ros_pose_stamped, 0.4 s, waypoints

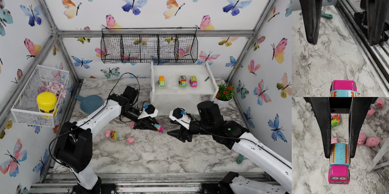R 214 -52 244, 29 79 -54, 94 -33 2, 53. L 237 17 217, -31 -86 -40, -94 33 1, 23. Camera -126 68 872, 63 -1 -77, -1 -100 1
right_pose: {position: {x: 0.2138, y: -0.0520, z: 0.2438}, orientation: {x: -0.714, y: -0.511, z: -0.394, w: 0.271}}
right_gripper: {position: 0.0529}
left_pose: {position: {x: 0.2370, y: 0.0169, z: 0.2171}, orientation: {x: 0.487, y: -0.681, z: 0.313, w: 0.448}}
left_gripper: {position: 0.0227}

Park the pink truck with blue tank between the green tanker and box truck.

right_pose: {position: {x: 0.2264, y: -0.0268, z: 0.2289}, orientation: {x: -0.723, y: -0.499, z: -0.400, w: 0.262}}
right_gripper: {position: 0.0526}
left_pose: {position: {x: 0.2369, y: 0.0173, z: 0.2178}, orientation: {x: 0.486, y: -0.683, z: 0.316, w: 0.445}}
left_gripper: {position: 0.0179}
